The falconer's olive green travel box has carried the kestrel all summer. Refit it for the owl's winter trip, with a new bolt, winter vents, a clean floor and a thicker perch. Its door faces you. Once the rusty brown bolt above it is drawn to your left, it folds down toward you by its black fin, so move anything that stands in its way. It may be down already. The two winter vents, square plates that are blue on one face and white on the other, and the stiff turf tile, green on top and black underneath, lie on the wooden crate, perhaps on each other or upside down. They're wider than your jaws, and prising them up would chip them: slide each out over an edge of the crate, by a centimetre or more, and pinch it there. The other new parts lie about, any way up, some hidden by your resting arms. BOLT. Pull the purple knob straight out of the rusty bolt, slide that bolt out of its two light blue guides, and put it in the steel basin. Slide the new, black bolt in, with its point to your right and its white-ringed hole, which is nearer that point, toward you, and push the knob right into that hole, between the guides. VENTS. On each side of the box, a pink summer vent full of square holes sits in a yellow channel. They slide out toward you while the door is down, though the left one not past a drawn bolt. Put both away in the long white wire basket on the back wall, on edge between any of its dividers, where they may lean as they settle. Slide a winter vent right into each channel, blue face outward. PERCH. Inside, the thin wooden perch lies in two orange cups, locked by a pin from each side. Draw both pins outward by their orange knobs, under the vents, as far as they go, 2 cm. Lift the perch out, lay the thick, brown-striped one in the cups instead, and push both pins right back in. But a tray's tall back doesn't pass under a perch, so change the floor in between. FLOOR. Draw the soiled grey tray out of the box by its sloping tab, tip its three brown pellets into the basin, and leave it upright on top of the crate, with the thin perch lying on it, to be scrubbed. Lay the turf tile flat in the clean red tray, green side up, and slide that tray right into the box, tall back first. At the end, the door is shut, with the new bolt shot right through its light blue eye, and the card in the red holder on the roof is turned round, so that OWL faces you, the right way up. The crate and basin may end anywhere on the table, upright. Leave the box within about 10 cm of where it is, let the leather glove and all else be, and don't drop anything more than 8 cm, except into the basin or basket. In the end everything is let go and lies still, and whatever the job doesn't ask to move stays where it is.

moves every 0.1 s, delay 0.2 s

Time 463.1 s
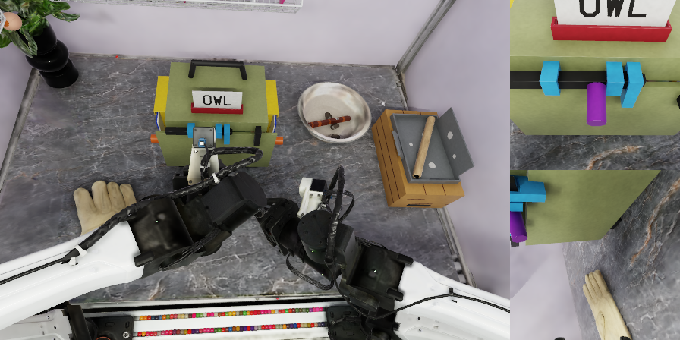C564 R509643299437545564538589475030 L489631316499550586600500501030

hold
hold
hold
hold
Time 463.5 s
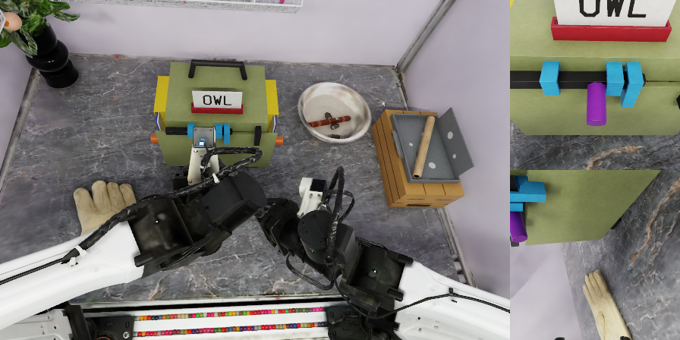C564 R509643299437545564538589475030 L489631316499550586600500501030

done
